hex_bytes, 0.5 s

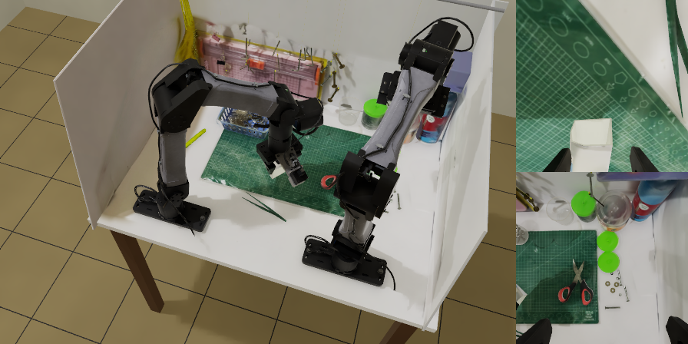R 336 770 750, 14 88 45, 95 1 -32, 92. L 55 1017 757, 1 100 1, -87 1 -49, 49. Camera 1083, 0 81 59, 100 0 0

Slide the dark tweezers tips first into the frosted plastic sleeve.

800800800800800800000A729B08178078035EA9AB
